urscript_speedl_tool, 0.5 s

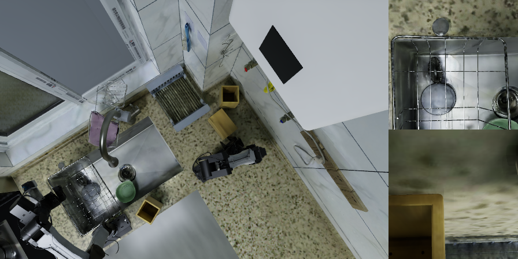R 162 1444 107, -47 72 51, -76 -5 -64, 40. L -612 1210 -137, -23 88 40, 85 -2 53, 95. Camera 1510, 0 99 11, 100 0 0

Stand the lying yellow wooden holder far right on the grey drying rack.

speedl(in_tool([0.003, 0.004, 0.026, 0.01, 0.00, 0.00]), a=5) # right
rq_move(146) # right
speedl(in_tool([0.000, 0.000, 0.000, 0.00, 0.00, 0.00]), a=5) # left
rq_move(0) # left
